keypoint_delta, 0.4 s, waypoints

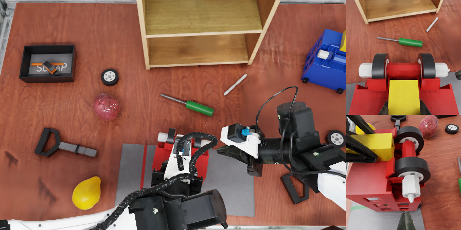R 119 731 204, -84 53 14, 20 5 98, 0. L 20 708 174, 14 60 79, 98 0 -17, 30. Camera 855, 0 93 37, 100 0 0

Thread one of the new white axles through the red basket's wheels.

R496494504500500502500499502 L502501498476503501535504491
